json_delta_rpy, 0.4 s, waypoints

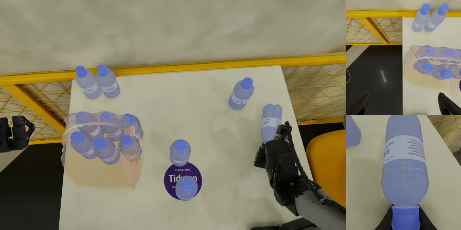R 268 -315 24, 67 -23 -70, -32 -95 0, 30. L 277 353 309, 48 -1 -88, 0 -100 2, 93. Camera 68 14 821, 39 -3 -92, -7 -100 0

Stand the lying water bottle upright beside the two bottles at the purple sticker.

{"right": {"position": {"x": 14.0, "y": 1.1, "z": 30.5}, "grip": 0.00}, "left": {"position": {"x": 0.0, "y": 0.0, "z": 0.1}}}
